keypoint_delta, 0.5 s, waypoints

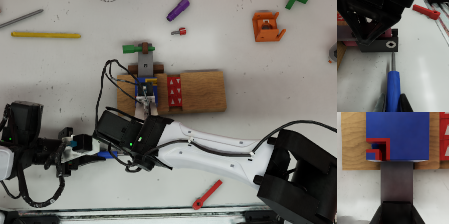R -16 813 212, -2 92 40, 100 0 6, 30. L -123 829 162, 87 49 4, 4 1 -100, 16. Camera 854, 4 95 31, 100 -4 0

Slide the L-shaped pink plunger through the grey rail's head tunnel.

R500499491530502499470502496 L500500500499500516500500485
